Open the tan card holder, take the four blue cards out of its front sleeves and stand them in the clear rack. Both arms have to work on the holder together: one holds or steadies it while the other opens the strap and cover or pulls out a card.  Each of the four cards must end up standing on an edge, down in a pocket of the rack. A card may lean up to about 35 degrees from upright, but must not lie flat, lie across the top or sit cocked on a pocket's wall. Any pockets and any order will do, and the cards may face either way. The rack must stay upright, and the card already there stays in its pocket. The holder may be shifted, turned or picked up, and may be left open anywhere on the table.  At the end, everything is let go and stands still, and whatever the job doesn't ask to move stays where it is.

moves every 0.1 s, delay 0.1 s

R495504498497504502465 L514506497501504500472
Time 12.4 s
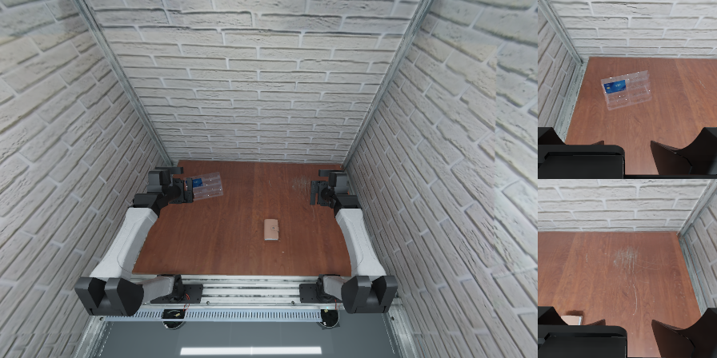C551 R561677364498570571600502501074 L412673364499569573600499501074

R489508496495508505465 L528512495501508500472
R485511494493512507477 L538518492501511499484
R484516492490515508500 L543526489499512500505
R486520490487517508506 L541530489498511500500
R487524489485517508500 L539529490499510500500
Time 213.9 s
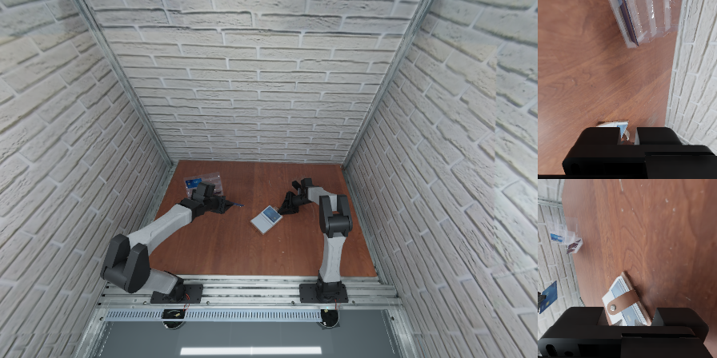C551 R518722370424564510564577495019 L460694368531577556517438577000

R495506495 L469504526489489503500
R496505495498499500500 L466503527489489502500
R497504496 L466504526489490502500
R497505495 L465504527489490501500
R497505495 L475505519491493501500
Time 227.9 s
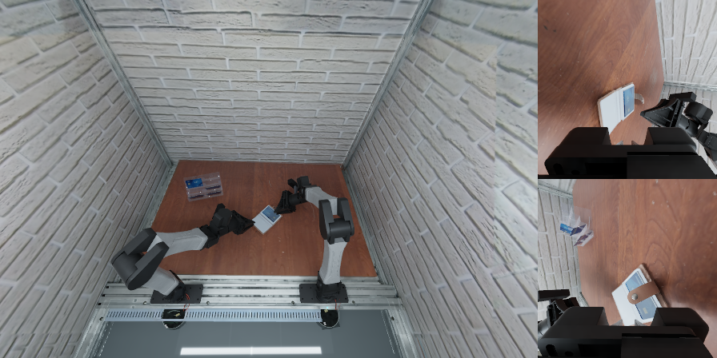C551 R511712367423562511563577508019 L487708350559554560538416538013

R480496474499493500500
R488506477496495500500
R490513476493496499500
R493515477493497499500
R492515477493497499500
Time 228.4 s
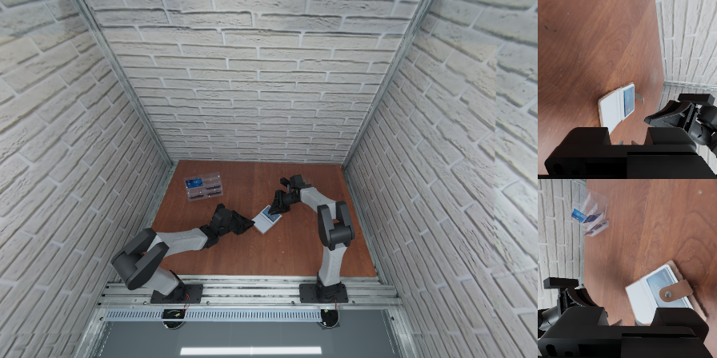C551 R504709361421562506562577516019 L487708350559554560538416538013

R493515478493497499500
R495514483494497499500
R497514486494498499500
R498516486493499499500
R497518485492499498500
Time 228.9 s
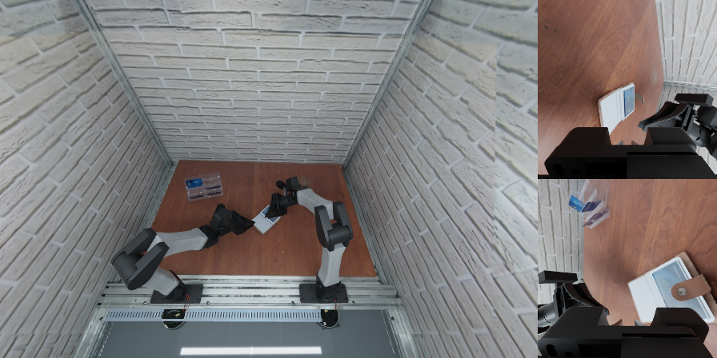C551 R501710357422562502561577517019 L487708350559554560538416538013

R497519485492498498500
R498521485492498498500
R500521487492499498500
R502521489491500498500
R503521489491501498500
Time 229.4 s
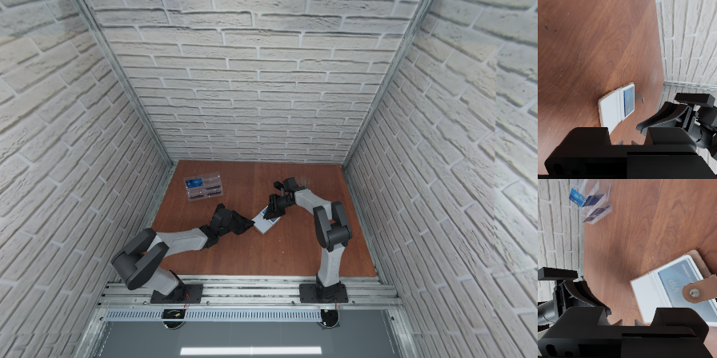C551 R499710356422562500561577519019 L487708350559554560538416538013

R503521490492501498500
R503521490492501498500
R503521490492500498500
R503519491492500498500
R502513493494500499500
R501505496
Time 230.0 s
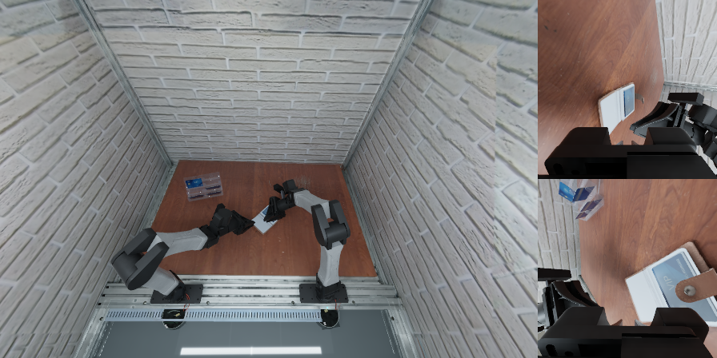C551 R500715354423564496563577514019 L487708350559554560538416538013

R500499498
R500498500
R500498500
R500498500
R500498500
R500498500
R500498500
R500498500
R499498500
R499498500
R507495507502503501500
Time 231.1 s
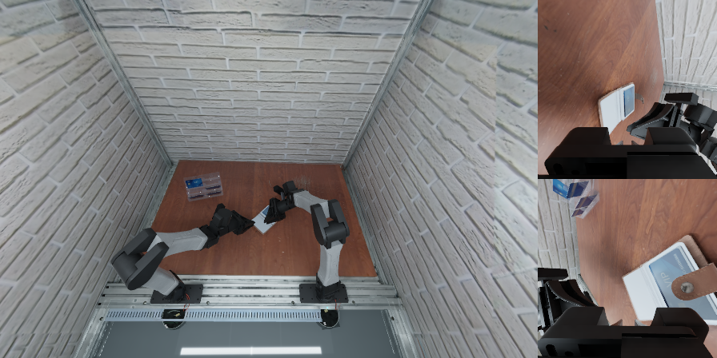C551 R500716353423563495562577513019 L487708350559554560538416538013

R514491514503506501500
R521492520503508501500
R527494526503511500500
R528497528503511500500 L511502510499500500500
R526500529502510500500 L521504519498499501500
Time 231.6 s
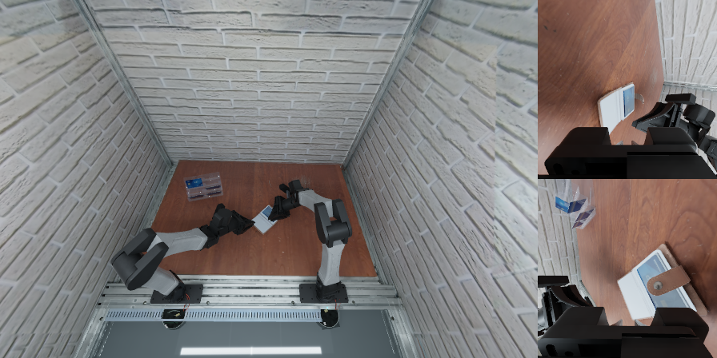C551 R508715359422563502563577506019 L487708350559554560538416538013

R520504527501508500500 L530506528497499501500
R515508526501506500500 L535507533497499501500
R509512522500504500500 L531511533497498502500
R506513519499503499500 L528517531496498502500
R504508516 L524522528495497503500
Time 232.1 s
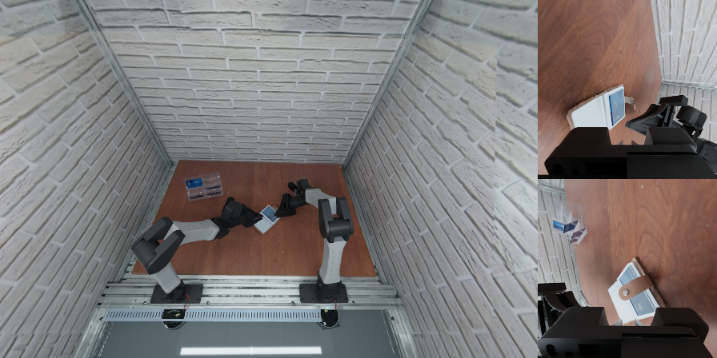C551 R514720364423564506564577498019 L499709361561553559538415537013

R502502514 L521524524495497503500
R502498512503501500500 L516521519496497503500
R501497512503501500500 L512521516496497503500
R502497512503501500500 L510520514497497503500
R502497511503501500500 L509520514497497503500
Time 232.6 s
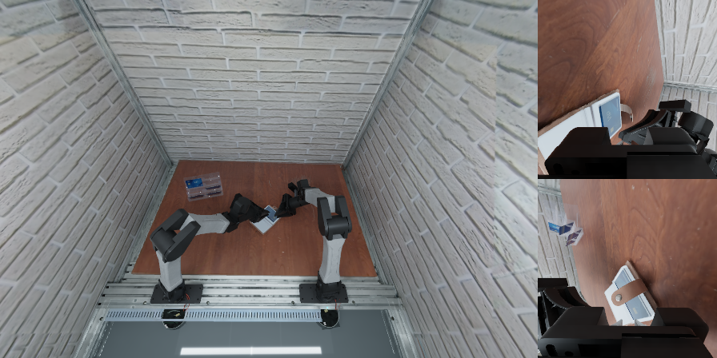C551 R514721366423564506564577498019 L505713367560554559539416538013

R502498509 L507518511497497502500
R501500505 L507517510497498502500
R500501502 L506516510498498501500
L507516511498498501500
L507516511498498501500
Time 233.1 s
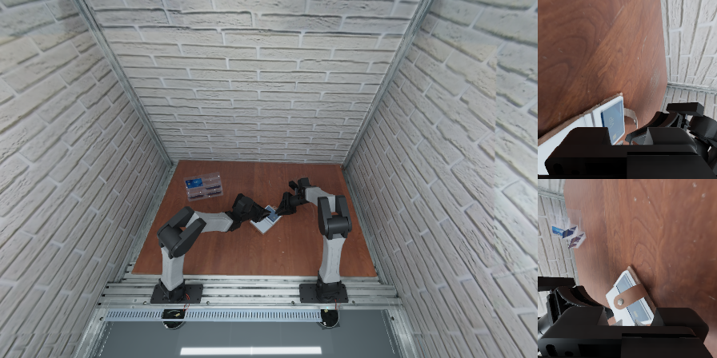C551 R514720368423564507564577498019 L507717369559556558540417540013

L507512511
L506508510
L505506508
L505506508
L505506508
L505506508
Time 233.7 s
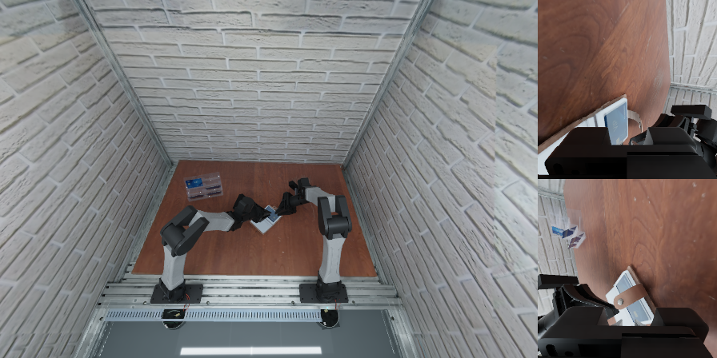C551 R514720368423564508564577498019 L507719369559557557541418540013

L504505507
L502503504
L501500503
hold
hold
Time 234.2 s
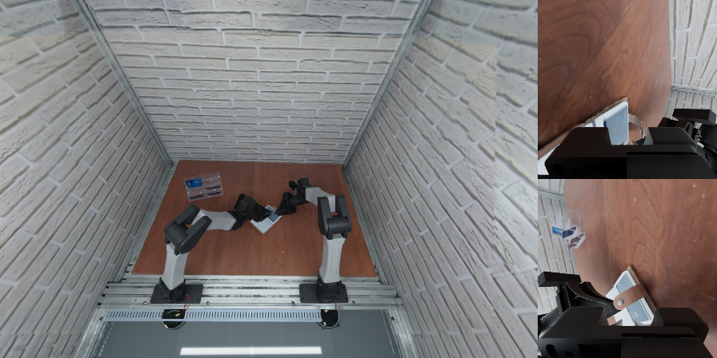C551 R514720368423564508564577499019 L508720371558557558540418541013

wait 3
R501503501
R502505503499501500500
R503508504 L499504499
R504510506498501499500 L499507498499500501500
R505509507 L498510497
R506507508499502500500 L497512496498500502500
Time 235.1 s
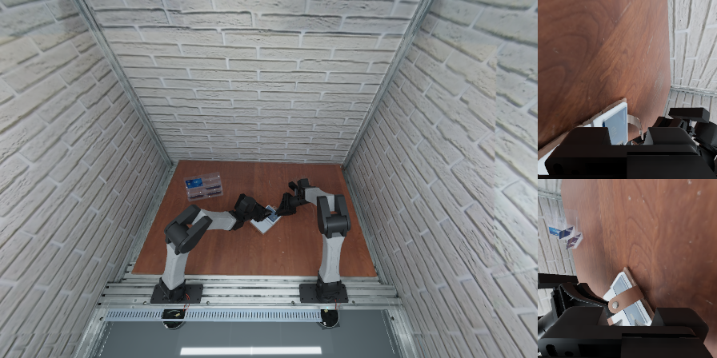C551 R515723369423564507564577497019 L508721371558557558540418541013

R506505506 L497510496
R505505505 L496510495498500502500
R505505505 L496511495498500502500
R505505505 L496511495498500502500
R505505505 L495510495498500502500
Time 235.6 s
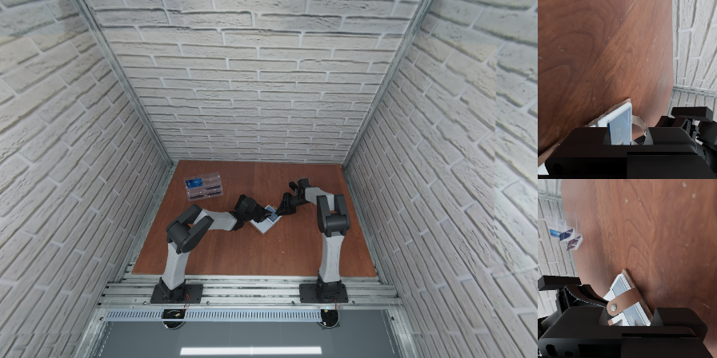C551 R515723369423563507563578496019 L508723371557558557541419542013

R505505505 L495509495
R505505505 L495509495
R505505504 L495509495
R504504503501500497500 L495509495
R503504502501500497500 L495508495
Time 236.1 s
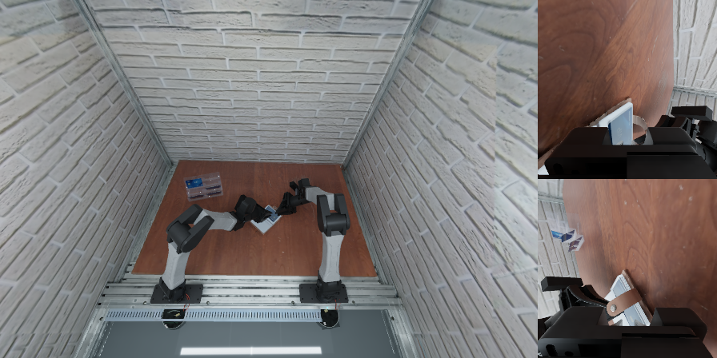C551 R515723370422562507562579495019 L508723371557558558540419542013

R503504502501500497500 L495508495
R503504501 L495508495
R503504501 L496508495498500502500
R503504501 L496508496497500502500
R503504500 L496508496497500503500
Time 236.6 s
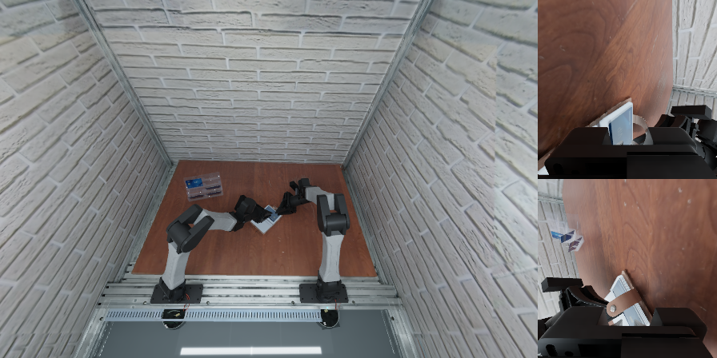C551 R515723370422562507562578495019 L508723371558558558540418542013

R502504500 L496508496497500503500
R502503500 L496508496497500503500
R502503500 L496508496497500503500
R502503500 L496508496497500503500
R502503500 L496508496497500503500
R502503500 L496508496497500503500
R502503500 L496507496498500502500
R502503500 L497507496498500502500
R502503500 L497507496498500502500
R502503500 L497507496498500502500
R502503500 L497507496498500502500
R502503500 L497507496498500502500
R502503500 L497507496498500502500
R502503500 L497506497498500502500
R502503500 L497506497498500502500
R502503500 L497506497
R502503500 L497505497
R502503500 L497505497
R502503500 L498505497
R502503500 L498505498
R502503500 L498505498
R502503500 L498505498
R502503500 L498505498
R502503500 L498505498
R502503500 L498505498
R502503500 L498505498
R502503500 L496505496
R502503500 L495505494499501502500
R502503500 L493505492498501503500
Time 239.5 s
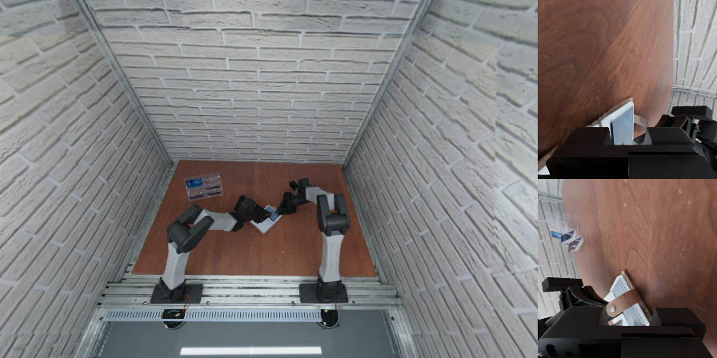C551 R515723370422562507562578495019 L508723370557558558539418542012

R502503500 L492505492498501503500
R502503500 L492504491498501503500
R502503500 L492504491498501503500
R502503500 L492504491498501502500
R502503500 L494500494
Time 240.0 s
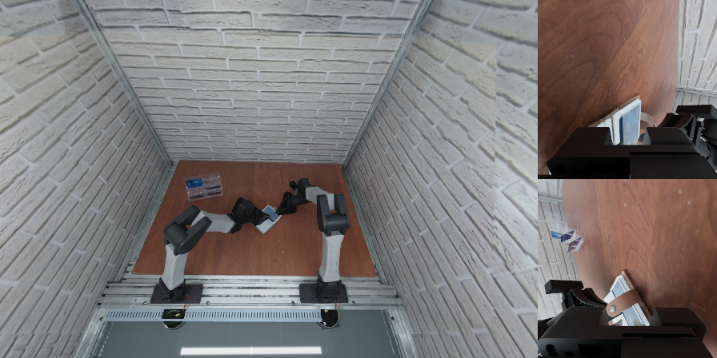C551 R515723370422562507562578495019 L505725367556561557541420544011

R502503500 L495500494500501501500
R502503500 L495500495
R502503500 L495500495500501501500
R502503500 L495500494
R502503500 L496500496
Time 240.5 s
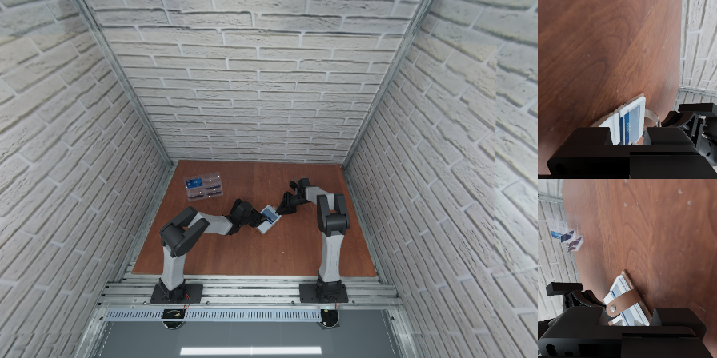C551 R515723370422562507562578495019 L503725365555562556542421545011

R502503500 L498499498
R502503500 L504492504
R501502499 L504492505
R501502499 L504492505
R501502499 L504492505
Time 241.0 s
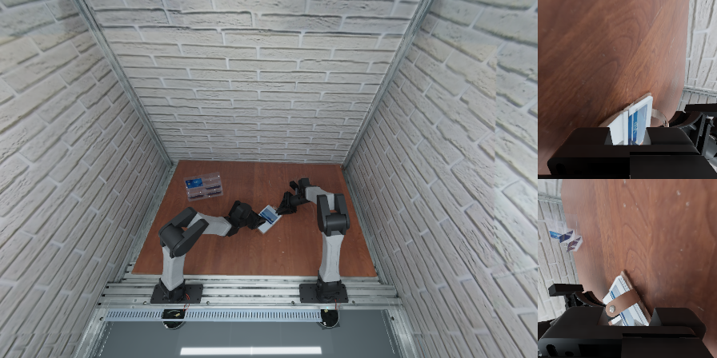C551 R515723370423563507563578495019 L501727363554564555543423547011

R501503499 L504492505
R501503500 L504492505
R501503500 L504492505
R501503500 L504492505
R501503500 L504492505
R501503500 L504492505
R501503500 L504492505
R501503500 L502488503503500498500
R501503500 L500484501503500498500
R501503500 L500480502504500497500
R501503500 L501476503505500496500
R501503500 L504475506505501496500
R501503500 L508473510506501495500
R501503500 L510474513506501495500
